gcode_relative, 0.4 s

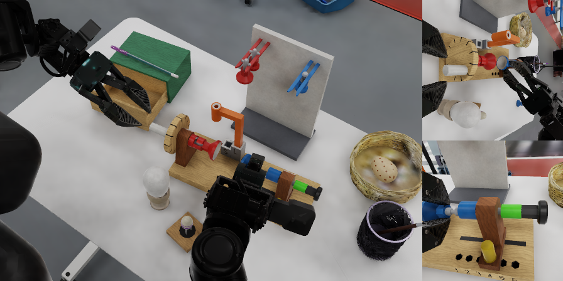R 521 -70 97, 70 26 -67, -66 -11 -74, 19. L 468 184 137, 11 -84 -53, -99 -14 1, 35. Camera 18 -325 967, 47 34 -81, 59 -81 0

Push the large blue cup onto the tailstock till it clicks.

T1 G91 G1 X0.2 Y-0.2 Z0.4 A0.0 B0.0 C0.0 S0.0
T2 G91 G1 X0.0 Y0.0 Z0.0 A0.0 B0.0 C0.0 S36.0
